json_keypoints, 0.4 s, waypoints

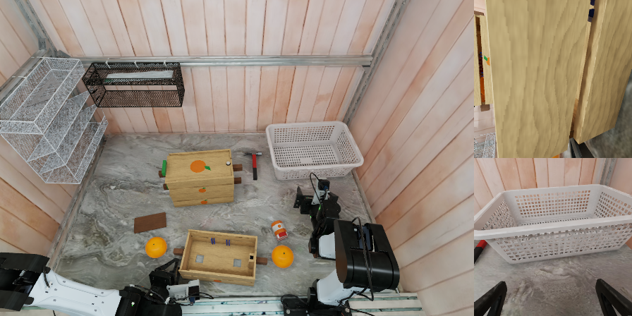R 366 -346 99, 97 -6 -24, -7 -100 -3, 94. L 127 124 46, 84 -30 -45, -47 -2 -88, 32. Camera -119 -62 882, 63 -1 -77, -2 -100 0
{"right": {"points": [249.6, -338.5, 127.3, 370.1, -289.4, 100.5, 361.6, -403.0, 96.7]}, "left": {"points": [25.4, 160.0, 99.3, 114.2, 123.5, 22.9, 138.8, 124.7, 68.4]}}

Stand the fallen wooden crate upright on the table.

{"right": {"points": [249.6, -338.5, 127.4, 370.1, -289.4, 100.6, 361.6, -403.0, 96.9]}, "left": {"points": [21.8, 154.9, 102.5, 109.8, 115.0, 26.5, 134.9, 116.9, 73.0]}}
